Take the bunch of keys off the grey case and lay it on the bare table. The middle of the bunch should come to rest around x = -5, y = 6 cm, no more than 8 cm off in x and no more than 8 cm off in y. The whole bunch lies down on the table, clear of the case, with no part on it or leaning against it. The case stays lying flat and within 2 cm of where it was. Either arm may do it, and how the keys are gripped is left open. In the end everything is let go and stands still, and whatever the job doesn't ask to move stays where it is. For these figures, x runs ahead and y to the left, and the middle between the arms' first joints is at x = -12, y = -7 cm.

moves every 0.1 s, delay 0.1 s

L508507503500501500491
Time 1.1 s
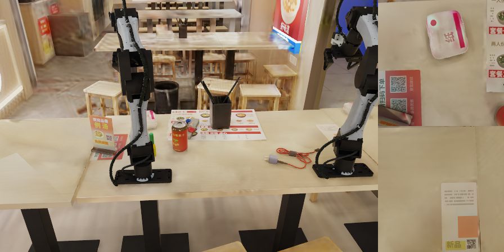C529 R652596549498587550600501503093 L446593536500587550600500500094

L517513506500502499491
L531524510501505499487
L538527514504507498491
L545531518506509498486
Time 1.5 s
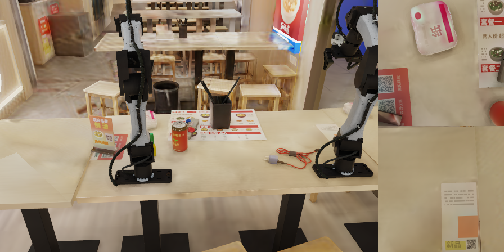C529 R652596549498587550600501503093 L453601537504589546600498494079

L547533523508510497491
L548536527509511496487
L548537528509511495491
L547537529510511494486
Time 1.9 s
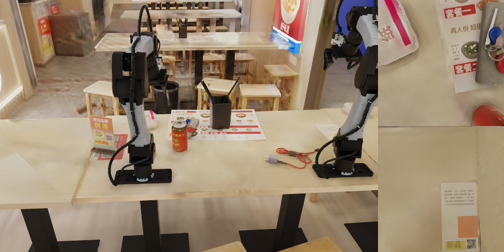C529 R652596549498587550600501503093 L469617539514589543598495479062

L548538530509512493490
L543537529508510493495
L539534526507508494500
L530521522508505494500
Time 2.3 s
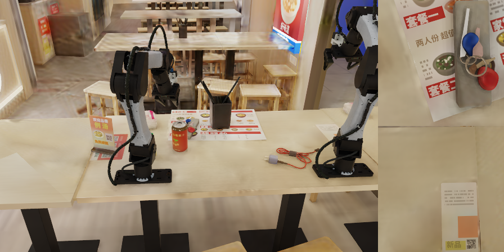C529 R652596549498587550600501503093 L481633544522588542594493467050

L523512519507503495500
L515502515506502495500
L510499511505501496500
L507498506503501497500
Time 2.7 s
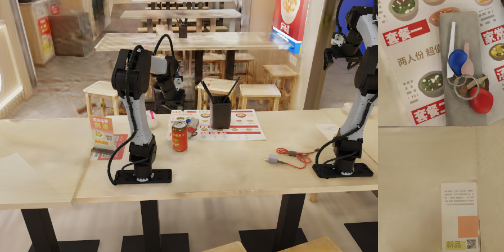C529 R652596549498587550600501503093 L487638548525586545593492464050

L506499503502501498500
L506499502
L506499502
L505499501
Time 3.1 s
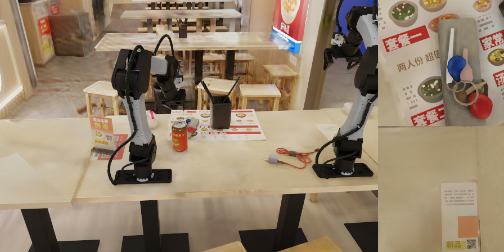C529 R652596549498587550600501503093 L487638549526585546593491463050

L503500501
hold
hold
hold
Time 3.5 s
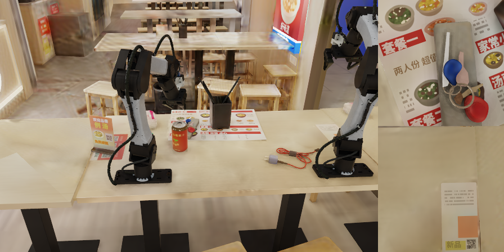C529 R652596549498587550600501503093 L488638549527584547592491463050

hold
L505509504
L511517508
L517530515
L520536521
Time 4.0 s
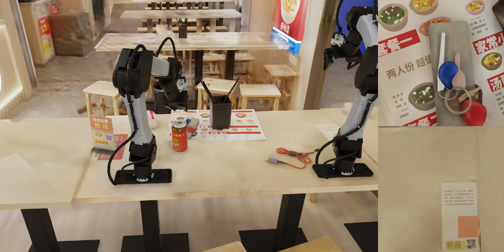C529 R652596549498587550600501503093 L491642550528585545592490462050

L517534525503498500500
L513529527504497500500
L508519525506497500500
L505514523506497500500
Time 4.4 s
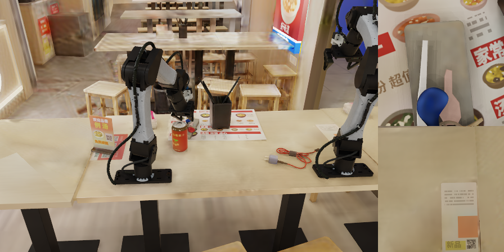C529 R652596549498587550600501503093 L497654553529586541591488461050

L502508517505498501500
L500505513504498501500
L499502509503498502500
L498500507503498502500
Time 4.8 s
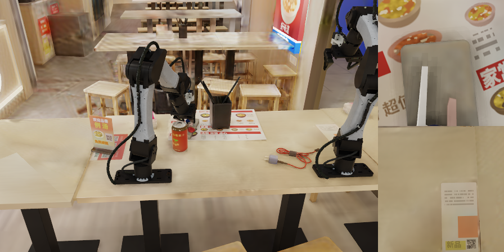C529 R652596549498587550600501503093 L499659558530585544592488462050

L497500505502499502500
L496500504
L496500503
L496500503
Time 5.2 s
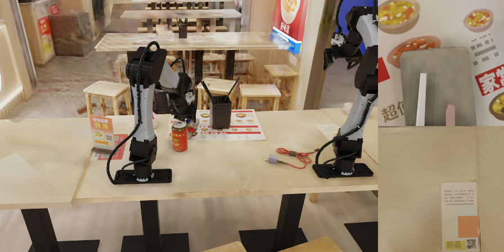C529 R652596549498587550600501503093 L499658559530584545592488462050

L496501503
L496500502
L497499502
L498498502
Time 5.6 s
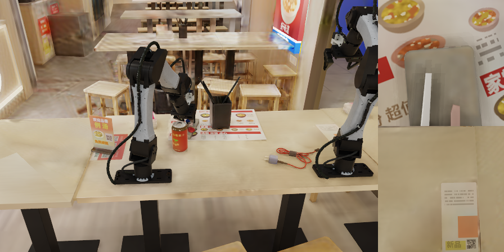C529 R652596549498587550600501503093 L499659559528584546592489462050

L499499501
L500499501
hold
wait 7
L501499501500500500460
